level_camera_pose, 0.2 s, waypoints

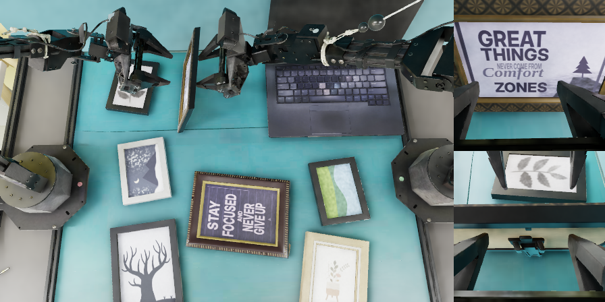R -65 703 410, -88 48 3, 4 1 100, 65. L -145 711 422, 88 47 -2, -3 1 -100, 64. Camera 830, 0 96 29, 100 0 0
R484676352412548503504501600065 L464678355588547498497501400064

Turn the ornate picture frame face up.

R484676352413549503504501600065 L459697355577564498498499400065
